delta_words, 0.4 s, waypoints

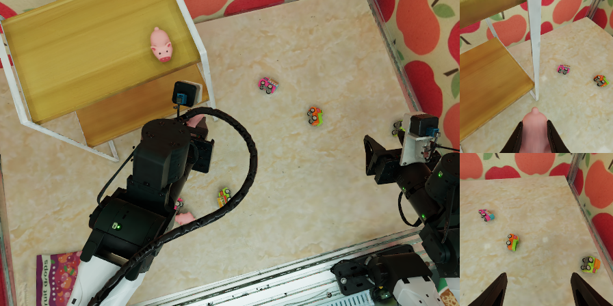R 318 587 139, -10 57 82, 99 -1 13, 70. L -63 512 153, 20 63 75, 97 1 -26, 24. Camera 769, 0 98 19, 100 0 0

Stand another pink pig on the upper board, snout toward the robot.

R right 0 tipaway 0 open 1 L left 85 up 123 near 2 tipaway 9 ccw 31 tipright 1 close 4
